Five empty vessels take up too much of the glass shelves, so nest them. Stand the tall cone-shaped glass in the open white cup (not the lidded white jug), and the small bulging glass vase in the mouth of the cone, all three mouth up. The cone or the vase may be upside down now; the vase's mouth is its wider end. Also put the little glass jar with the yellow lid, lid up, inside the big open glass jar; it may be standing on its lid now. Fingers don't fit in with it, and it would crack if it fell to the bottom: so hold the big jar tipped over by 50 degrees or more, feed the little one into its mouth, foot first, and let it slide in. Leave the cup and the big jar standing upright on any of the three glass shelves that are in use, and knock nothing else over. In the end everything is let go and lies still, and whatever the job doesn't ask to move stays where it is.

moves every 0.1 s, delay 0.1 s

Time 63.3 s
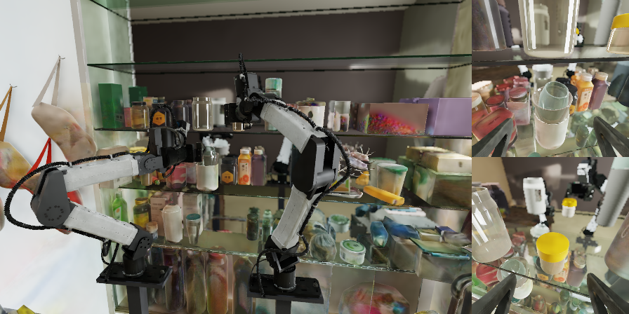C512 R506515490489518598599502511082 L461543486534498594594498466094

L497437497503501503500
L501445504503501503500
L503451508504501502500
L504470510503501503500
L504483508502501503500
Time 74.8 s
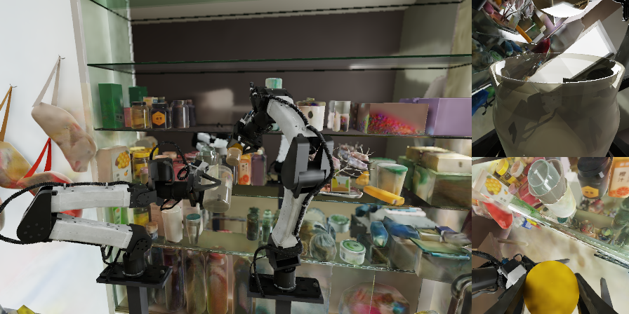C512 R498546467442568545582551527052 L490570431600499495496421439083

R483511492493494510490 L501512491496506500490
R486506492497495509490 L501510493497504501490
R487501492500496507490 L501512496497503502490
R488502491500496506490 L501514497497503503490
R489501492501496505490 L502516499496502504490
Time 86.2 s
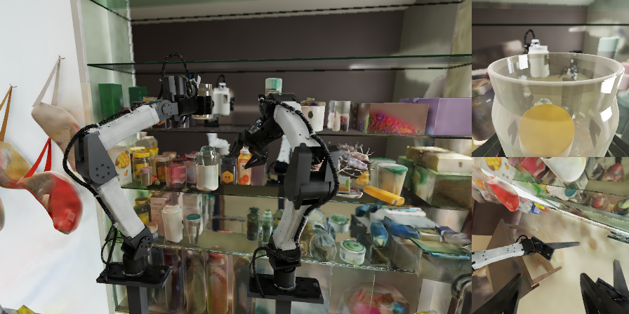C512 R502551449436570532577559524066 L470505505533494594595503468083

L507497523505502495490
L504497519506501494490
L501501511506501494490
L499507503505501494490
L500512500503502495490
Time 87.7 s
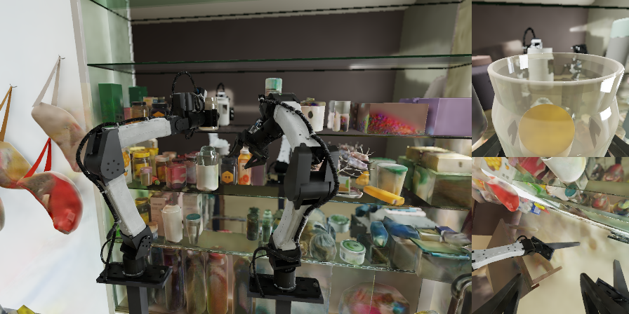C512 R502551449436570532577559524066 L473516515532492594595503468083

L498510495497501500490
L498510495496501500490
L498510495496501500490
L498510495496501500490
L498510495496501500490
L499510496496501500490
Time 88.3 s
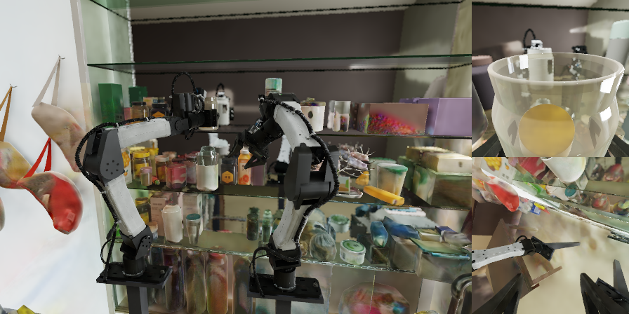C512 R502551449436570532577559524066 L473516514532491594595502468083

L500510498497501501490
L501510500497500502490
L501510501497500502490
L501510502497500502490
L501510502497500502490
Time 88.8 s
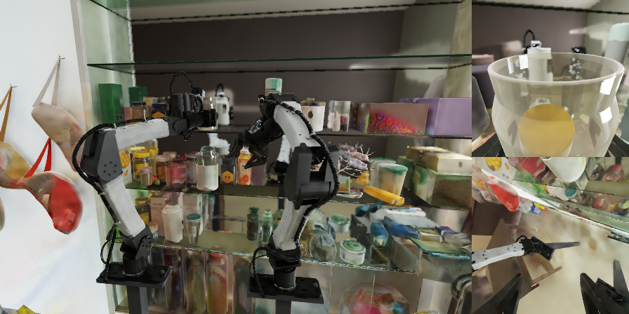C512 R502551449436570532577559524066 L472516513533491594594500467082

L501509502497500502490
L501509501497500502490
L501509502497500502490
L501509502497500502490
L501509502497500502490
L502509501497500502514
L501508501497500502513
L501508502497500502511
L502509504497500502500
L504511506497500502500
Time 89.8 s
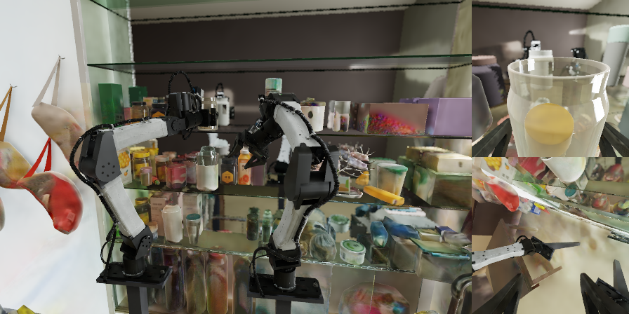C512 R502551449436570532577559524066 L471515512533491594594500467094

L504510506498500502500
L502514501496499503500
L500519496494497504500
L495518488494497505500
L489513479495496504500
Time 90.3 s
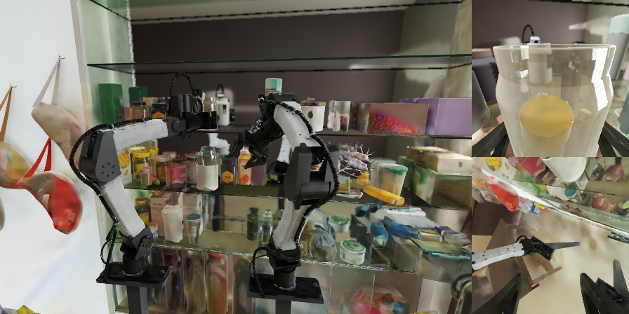C512 R502551449436570532577559524066 L473521511534498594594502466094

L482499471499496502500
L481489467502496500500
L483486471503496499500
L486491478503496499500
L488491479503497499500
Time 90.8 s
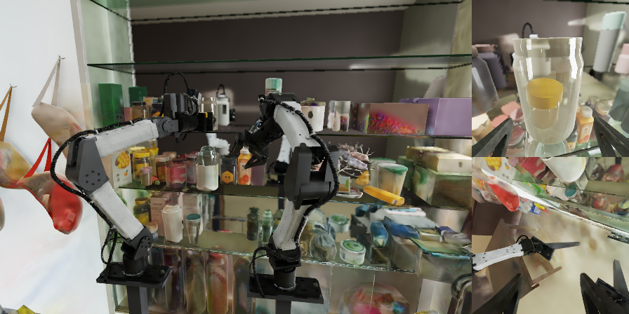C512 R502551449436570532577559524066 L469519500534497594594501466094

L489488477503499498500
L491487482503499498500
L491489489503498498500
L492494496502497499500
L495497500501497500500
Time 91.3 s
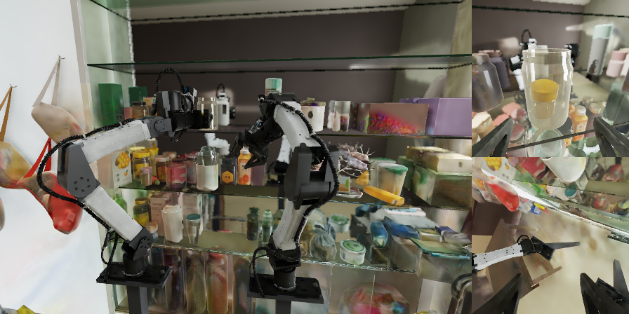C512 R502551449436570532577559524066 L467516494536494593593500464094

L495497500501497500500
L495497500501497500500
L495497499501497500500
L497497499
L498497499
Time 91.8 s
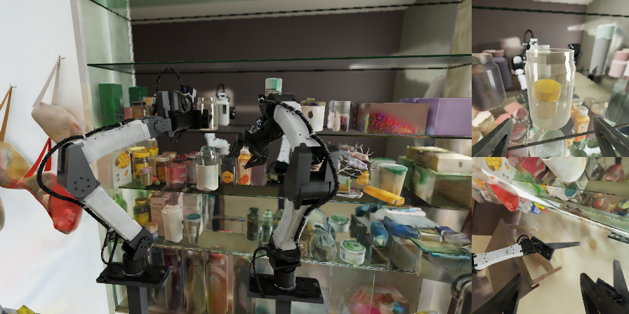C512 R502551449436570532577559524066 L467516494534494594594500466094

L498497499
L499497499
L499497499
L499497499
L500498499
L500498499
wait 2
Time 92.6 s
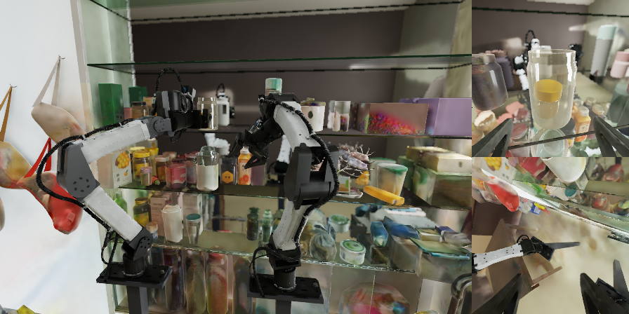C512 R502551449436570532577559524066 L466516494533494594594500467094

hold
hold
hold
hold
hold
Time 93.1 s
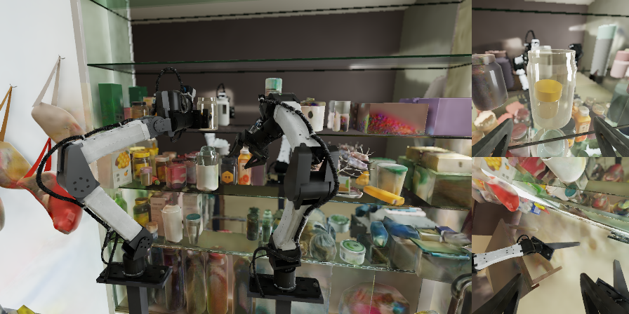C512 R502551449436570532577559524066 L466516494533494594594501467094

hold
hold
hold
hold
hold
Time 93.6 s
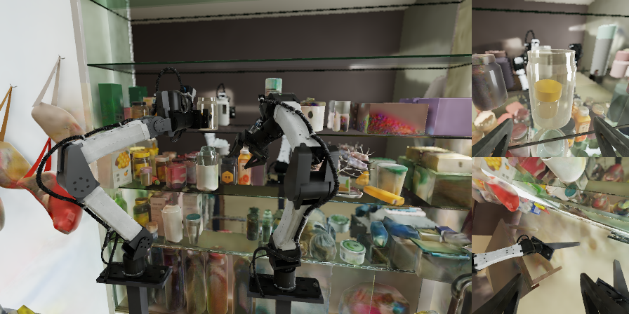C512 R502551449436570532577559524066 L466516494533494594594501467094

done
